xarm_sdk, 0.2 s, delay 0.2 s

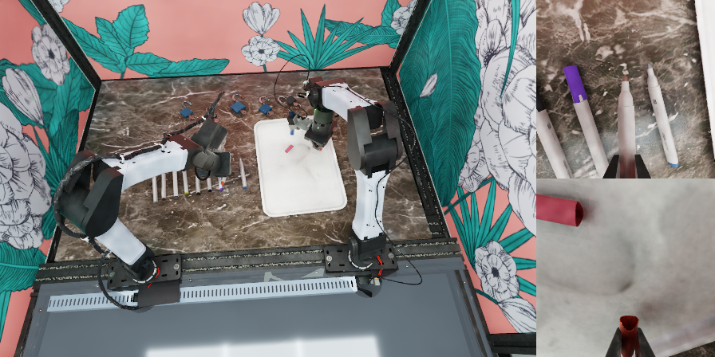R 369 -230 33, -4 -1 -100, 80 -59 -3, 11. L 286 77 54, 29 -25 -92, -13 -97 22, 11. Camera -193 -45 888, 47 -1 -88, -6 -100 -2
right.set_servo_cartesian([368.7, -229.5, 33.3, -178.2, 1.9, 53.7])
right.set_gripper_position(101)
left.set_servo_cartesian([286.3, 77.0, 53.6, 166.6, -18.1, -3.6])
left.set_gripper_position(103)

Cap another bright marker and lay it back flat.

right.set_servo_cartesian([370.8, -212.7, 64.1, -184.7, -2.7, 99.3])
right.set_gripper_position(0)
left.set_servo_cartesian([277.2, 71.3, 83.3, 149.8, -17.1, -16.5])
left.set_gripper_position(0)
